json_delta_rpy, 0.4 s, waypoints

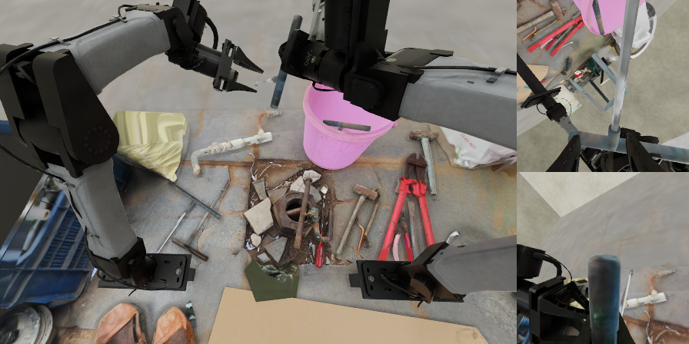R 414 -24 599, 82 46 -32, 27 -82 -50, 18. L 410 45 535, -7 -92 -38, 71 -31 63, 44. Camera -13 10 863, 47 5 -88, 3 -100 -4

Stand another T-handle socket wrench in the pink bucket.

{"right": {"position": {"x": 21.0, "y": -59.8, "z": 16.6}, "rotation": {"roll": -1.4, "pitch": 4.1, "yaw": -7.5}, "grip": 0.00}, "left": {"position": {"x": -8.9, "y": 93.4, "z": -111.6}, "rotation": {"roll": 18.7, "pitch": -1.7, "yaw": 3.9}, "grip": 0.48}}
